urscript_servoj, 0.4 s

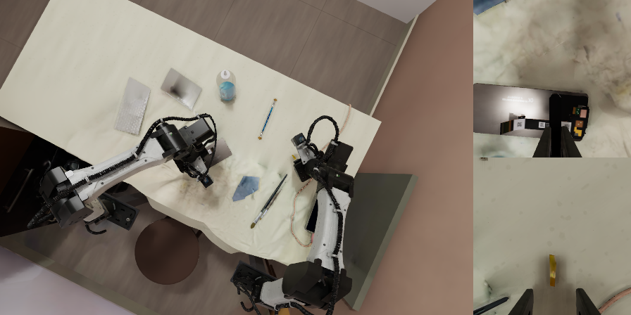R joints 4 124 97 -50 -15 -49, 461 -235 54, 19 28 -94, 82 -58 0, 36. L joints -30 114 87 -63 19 88, 293 74 76, -17 -28 -94, -88 47 1, 9. Camera 330 -46 865, 5 2 -100, 44 -90 0
servoj([0.0675, 2.1728, 1.6931, -0.8764, -0.2624, -0.8591]) # right
rq_move(156) # right
servoj([-0.5284, 1.9848, 1.5173, -1.1015, 0.3352, 1.5319]) # left
rq_move(230) # left

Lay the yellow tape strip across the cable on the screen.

servoj([-0.5243, 1.7389, 1.3104, -1.1644, 0.2367, 1.5775]) # left
rq_move(255) # left
